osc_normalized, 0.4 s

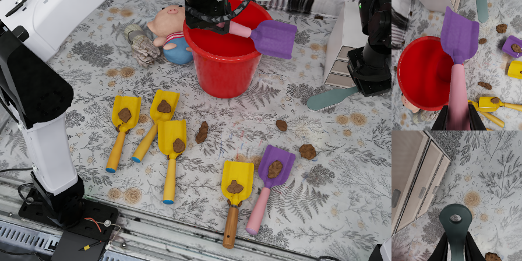R 408 -245 116, 26 -17 -95, -88 -44 -17, 21. L 336 67 291, 31 -33 -89, -93 -30 -22, 24. Camera -148 -19 729, 49 14 -86, 26 -97 -1

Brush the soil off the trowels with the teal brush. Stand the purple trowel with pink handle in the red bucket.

[0.000, 0.000, 0.000, 0.000, 0.000, 0.000, 1.00, 0.263, 0.204, 0.138, 0.148, -0.245, -0.128, 1.00]
